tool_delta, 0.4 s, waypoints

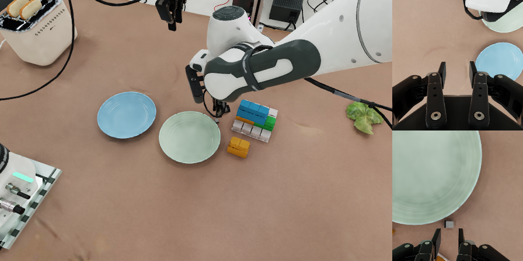R 75 665 511, 0 100 0, -24 0 97, 28. L -56 414 626, 0 100 0, -40 0 -92, 37. Camera 719, 0 84 55, 100 0 0

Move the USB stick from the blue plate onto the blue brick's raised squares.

R489505523501500502507 L500500500500500500499
